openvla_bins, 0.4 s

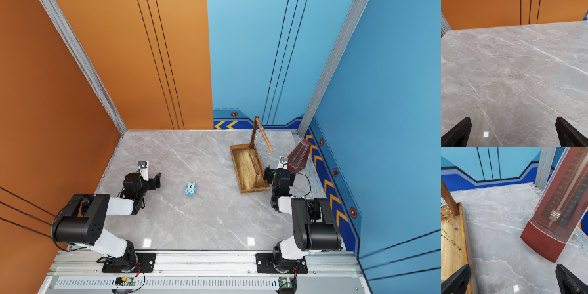R 293 114 934, 27 -43 86, 96 19 -20, 93. L -361 139 957, 0 -40 91, 100 5 2, 93. Camera 881, -1 -64 -77

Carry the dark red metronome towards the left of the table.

152 107 119 145 166 157 255 128 128 128 128 128 128 255
